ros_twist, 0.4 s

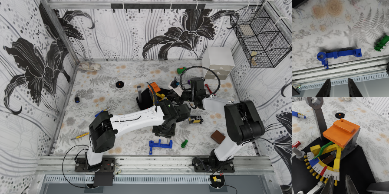R 369 -95 107, 38 78 -50, 90 -44 1, 21. L 120 -40 132, -8 -2 -100, -19 -98 3, 26. Camera -125 39 903, 52 1 -86, 0 -100 -1

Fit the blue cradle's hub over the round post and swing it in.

right_twist: {linear: {x: 0.000, y: 0.000, z: 0.000}, angular: {x: 0.00, y: 0.00, z: 0.00}}
right_gripper: {position: 0.021}
left_twist: {linear: {x: -0.015, y: 0.004, z: -0.087}, angular: {x: 0.02, y: -0.01, z: 0.04}}
left_gripper: {position: 0.026}
